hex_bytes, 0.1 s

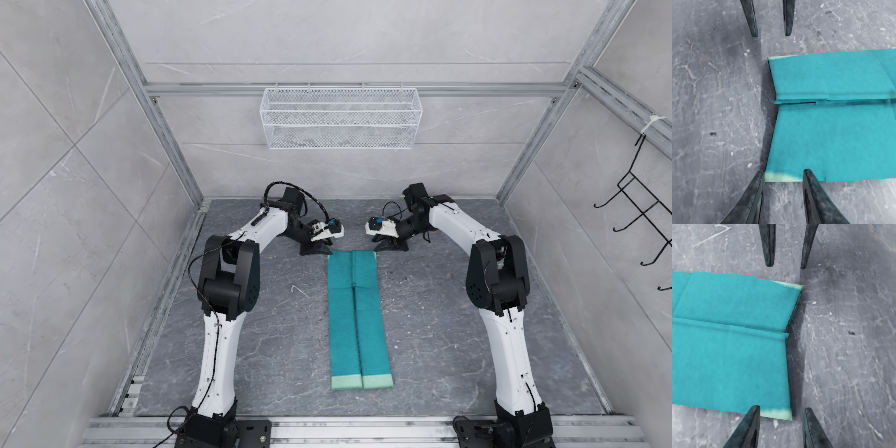R 128 735 532, -70 72 2, -9 -12 99, 29. L -20 740 524, 68 73 6, -2 10 -99, 30. Camera 799, 0 77 64, 100 0 0

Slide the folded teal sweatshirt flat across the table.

8048027FD800800800AF18068057F97FE8077F7AD8
